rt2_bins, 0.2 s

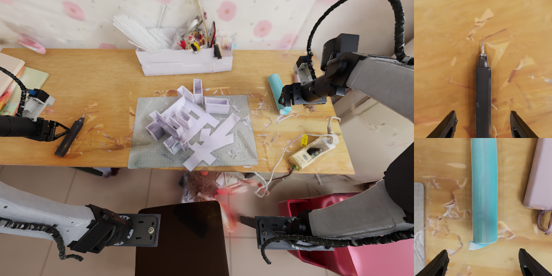R 411 -289 820, 38 7 -92, 11 -99 -3, 82. L 302 515 792, 41 -11 -91, -23 -97 2, 63. Camera 56 -1 1291, 40 1 -92, 2 -100 -1

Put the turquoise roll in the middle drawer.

0 128 128 128 129 128 128 29 128 128 128 128 128 128 82
